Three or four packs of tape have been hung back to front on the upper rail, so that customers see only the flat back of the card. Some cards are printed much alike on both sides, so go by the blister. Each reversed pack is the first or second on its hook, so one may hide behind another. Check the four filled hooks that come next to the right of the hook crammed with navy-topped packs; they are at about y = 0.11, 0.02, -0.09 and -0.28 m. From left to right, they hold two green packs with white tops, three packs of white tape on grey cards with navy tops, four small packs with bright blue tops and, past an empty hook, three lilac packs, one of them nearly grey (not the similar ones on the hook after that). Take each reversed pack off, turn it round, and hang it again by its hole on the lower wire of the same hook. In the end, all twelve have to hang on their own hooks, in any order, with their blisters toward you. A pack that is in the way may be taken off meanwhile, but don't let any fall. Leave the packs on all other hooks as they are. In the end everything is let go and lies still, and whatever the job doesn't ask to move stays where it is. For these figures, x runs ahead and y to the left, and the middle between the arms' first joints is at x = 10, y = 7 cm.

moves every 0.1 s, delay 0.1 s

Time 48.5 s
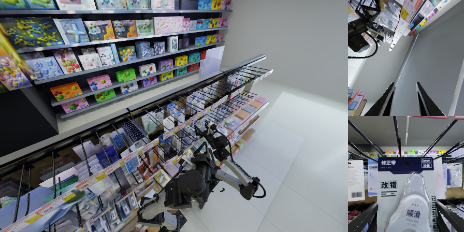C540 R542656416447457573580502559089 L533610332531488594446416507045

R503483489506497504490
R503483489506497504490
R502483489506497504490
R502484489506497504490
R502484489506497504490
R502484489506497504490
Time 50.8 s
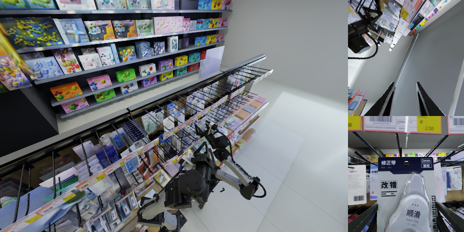C540 R542653415448454572580502560089 L533610332531488594446416507045

R501494495503498502490
R501495495502498501490
R500496495502498501490
R500496495
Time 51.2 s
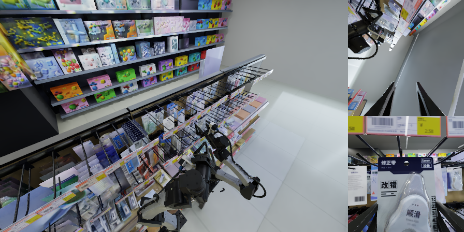C540 R542652414448453571580502560089 L533610332531488594446416507045

R500496495
R500496495
R501496496
R501496496
R501496496
R500496495
R500496495
R500496495
R498490497503499502490
R495484498505499503490
R493480498506498504490
R493480501506499504490
R495484503504500503490
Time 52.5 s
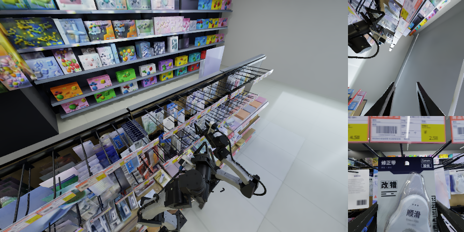C540 R540649415447450568578503563089 L533610332531488594446416507045

R496485503504501503490
R498488502503501502490
R498491501503501501490
R499494500
